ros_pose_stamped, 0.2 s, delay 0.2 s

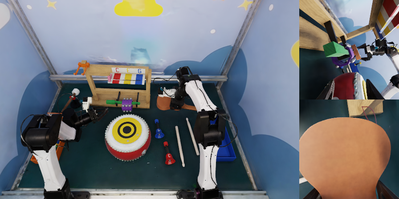R 474 -204 141, 24 23 -94, 96 -21 20, 81. L 420 174 132, 52 -85 -1, -33 -21 92, 50. Camera -130 -60 893, 64 -1 -77, 0 -100 1
right_pose: {position: {x: 0.4735, y: -0.2042, z: 0.1407}, orientation: {x: -0.759, y: -0.628, z: -0.170, w: 0.011}}
right_gripper: {position: 0.0813}
left_pose: {position: {x: 0.4201, y: 0.1743, z: 0.1322}, orientation: {x: 0.707, y: 0.052, z: 0.322, w: 0.627}}
left_gripper: {position: 0.0503}

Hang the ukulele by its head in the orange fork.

right_pose: {position: {x: 0.4401, y: -0.1643, z: 0.1855}, orientation: {x: -0.812, y: -0.525, z: -0.233, w: 0.105}}
right_gripper: {position: 0.0400}
left_pose: {position: {x: 0.3946, y: 0.1498, z: 0.1540}, orientation: {x: 0.700, y: -0.092, z: 0.401, w: 0.583}}
left_gripper: {position: 0.0611}
